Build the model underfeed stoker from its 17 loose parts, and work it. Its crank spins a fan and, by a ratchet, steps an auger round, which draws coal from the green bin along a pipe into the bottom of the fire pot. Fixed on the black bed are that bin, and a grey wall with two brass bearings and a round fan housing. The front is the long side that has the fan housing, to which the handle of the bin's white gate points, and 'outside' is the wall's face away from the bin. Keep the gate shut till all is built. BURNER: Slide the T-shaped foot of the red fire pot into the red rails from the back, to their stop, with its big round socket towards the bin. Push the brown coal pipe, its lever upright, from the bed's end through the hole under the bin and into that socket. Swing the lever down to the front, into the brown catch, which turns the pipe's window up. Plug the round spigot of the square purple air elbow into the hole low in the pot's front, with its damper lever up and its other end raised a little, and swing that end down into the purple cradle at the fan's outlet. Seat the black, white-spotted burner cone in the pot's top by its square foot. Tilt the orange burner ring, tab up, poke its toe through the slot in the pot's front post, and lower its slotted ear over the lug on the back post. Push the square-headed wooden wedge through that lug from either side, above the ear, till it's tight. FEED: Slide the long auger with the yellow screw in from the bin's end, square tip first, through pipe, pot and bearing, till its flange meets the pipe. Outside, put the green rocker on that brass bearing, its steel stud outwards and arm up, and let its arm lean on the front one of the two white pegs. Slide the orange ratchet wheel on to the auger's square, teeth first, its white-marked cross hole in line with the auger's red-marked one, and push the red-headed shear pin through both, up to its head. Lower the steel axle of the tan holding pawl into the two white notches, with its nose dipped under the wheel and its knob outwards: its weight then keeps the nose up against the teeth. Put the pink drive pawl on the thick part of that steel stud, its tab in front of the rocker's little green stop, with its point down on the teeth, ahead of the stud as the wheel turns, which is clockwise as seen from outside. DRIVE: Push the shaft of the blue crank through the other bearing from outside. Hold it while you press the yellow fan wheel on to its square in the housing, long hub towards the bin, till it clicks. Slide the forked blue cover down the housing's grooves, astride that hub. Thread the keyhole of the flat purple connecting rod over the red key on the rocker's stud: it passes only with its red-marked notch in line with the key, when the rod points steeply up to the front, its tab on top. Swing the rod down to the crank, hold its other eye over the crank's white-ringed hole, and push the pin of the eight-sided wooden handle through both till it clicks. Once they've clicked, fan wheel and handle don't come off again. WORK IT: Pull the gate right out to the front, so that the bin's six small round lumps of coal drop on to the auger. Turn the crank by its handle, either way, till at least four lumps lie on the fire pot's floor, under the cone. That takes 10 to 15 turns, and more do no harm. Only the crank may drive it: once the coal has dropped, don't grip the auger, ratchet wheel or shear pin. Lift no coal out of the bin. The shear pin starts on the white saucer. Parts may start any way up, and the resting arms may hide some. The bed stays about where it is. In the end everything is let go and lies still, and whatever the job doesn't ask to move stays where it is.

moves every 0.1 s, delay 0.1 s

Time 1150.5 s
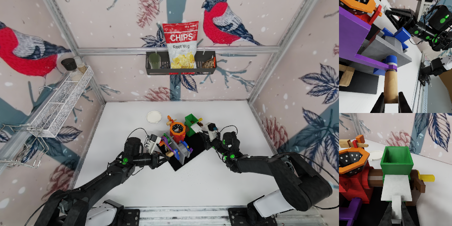C550 R543672363448528581584498554012 L498669321591537519541430441017

R510500486
R509500487
R508500489
R508499490
